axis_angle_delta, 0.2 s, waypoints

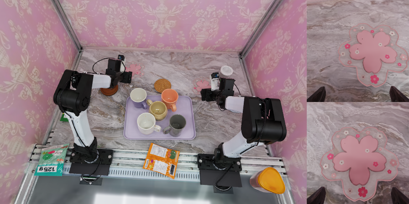R 380 -294 51, 69 12 -71, 17 -99 0, 85. L 479 213 57, 73 -10 -68, -16 -99 -2, 85. Camera -151 -1 841, 49 3 -87, 5 -100 0

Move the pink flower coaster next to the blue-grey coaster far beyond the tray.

right position: 0.2 -0.3 -0.3; rotation: -0.28 0.93 0.25 1.8; gripper: 8.4
left position: 1.2 -2.2 -0.9; rotation: 0.03 0.68 -0.73 6.6; gripper: 8.2
